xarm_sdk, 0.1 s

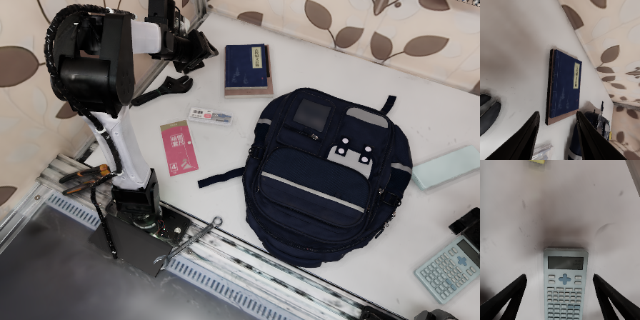R 232 -376 50, 23 -13 -96, -53 -85 -1, 93. L 440 375 102, 68 -29 -67, 38 -64 66, 52. Camera -122 2 706, 44 22 -87, 43 -90 0
right.set_servo_cartesian([232.1, -375.5, 50.3, -179.2, -15.5, -32.0])
right.set_gripper_position(850)
left.set_servo_cartesian([440.0, 375.1, 102.0, 135.4, -19.1, 48.8])
left.set_gripper_position(478)

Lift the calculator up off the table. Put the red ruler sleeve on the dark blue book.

right.set_servo_cartesian([221.5, -376.6, 50.5, -180.4, -13.0, -32.9])
left.set_servo_cartesian([377.4, 369.8, 85.0, 146.8, -17.5, 46.6])
left.set_gripper_position(546)
